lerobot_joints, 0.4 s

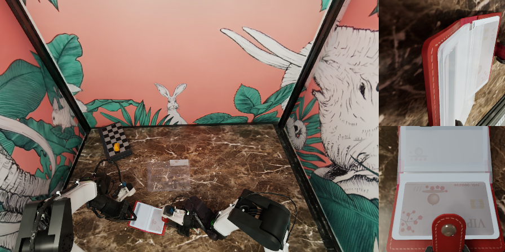R joints 55 111 35 40 -21 -14, 196 74 18, 16 83 -54, 98 -19 -1, 21. L joints 4 92 46 -57 37 20, 203 219 49, -14 -61 -78, -15 -77 62, 16. Camera -91 -18 893, 69 0 -73, -2 -100 -2
{"right_j1.pos": 54.8, "right_j2.pos": 110.5, "right_j3.pos": 35.5, "right_j4.pos": 40.2, "right_j5.pos": -21.0, "right_j6.pos": -13.7, "right_grip.pos": 23, "left_j1.pos": 4.4, "left_j2.pos": 92.4, "left_j3.pos": 46.0, "left_j4.pos": -56.5, "left_j5.pos": 36.7, "left_j6.pos": 20.0, "left_grip.pos": 18}

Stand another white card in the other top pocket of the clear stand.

{"right_j1.pos": 55.2, "right_j2.pos": 110.5, "right_j3.pos": 35.5, "right_j4.pos": 40.4, "right_j5.pos": -21.0, "right_j6.pos": -13.3, "right_grip.pos": 11, "left_j1.pos": 4.1, "left_j2.pos": 91.1, "left_j3.pos": 45.6, "left_j4.pos": -55.9, "left_j5.pos": 37.9, "left_j6.pos": 18.4, "left_grip.pos": 17}
